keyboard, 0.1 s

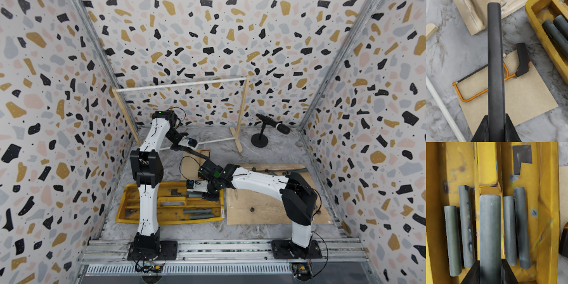R -29 798 336, -42 91 0, 2 0 100, 19. L -110 737 551, 56 82 -9, -43 19 -88, 14. Camera 894, 1 77 64, 100 -1 0

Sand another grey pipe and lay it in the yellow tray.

R> d1 f6 x18 L> x14
